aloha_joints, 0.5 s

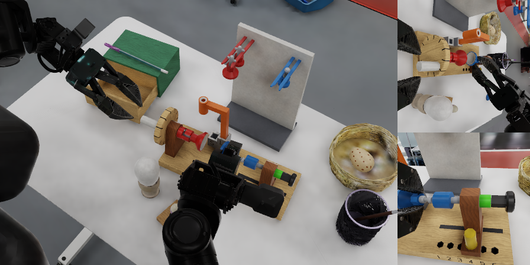R joints -17 -25 48 -111 -113 -39 -50, 519 -54 101, 71 22 -66, -66 -10 -74, 19. L joints -57 63 -79 -82 47 -7 -53, 468 184 137, 11 -84 -53, -99 -14 1, 35. Camera 18 -325 967, 47 34 -81, 59 -81 0
[-1.003, 1.103, -1.385, -1.432, 0.825, -0.126, -0.926, 0.37, -0.298, -0.430, 0.839, -1.939, -1.974, -0.682, -0.878, 0.20]

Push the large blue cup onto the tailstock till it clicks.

[-1.003, 1.103, -1.385, -1.432, 0.825, -0.126, -0.926, 0.38, -0.281, -0.483, 0.798, -1.957, -2.015, -0.660, -0.858, 0.00]
